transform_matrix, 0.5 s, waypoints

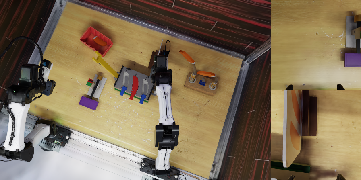R 472 -144 140, 41 2 -91, 10 -99 3, 48. L 215 333 263, 41 0 -91, 0 -100 0, 50. Camera 69 -144 1469, 20 7 -98, 33 -94 0
right matrix: 0.906 0.101 0.410 0.472 0.103 -0.995 0.018 -0.144 0.410 0.026 -0.912 0.140; gripper: 0.048
left matrix: 0.911 -0.005 0.412 0.215 -0.003 -1.000 -0.005 0.333 0.412 0.003 -0.911 0.263; gripper: 0.050

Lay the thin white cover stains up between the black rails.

right matrix: 0.888 0.070 0.454 0.497 0.060 -0.998 0.037 -0.113 0.455 -0.005 -0.890 0.163; gripper: 0.050
left matrix: 0.912 -0.005 0.410 0.215 -0.003 -1.000 -0.005 0.332 0.410 0.004 -0.912 0.263
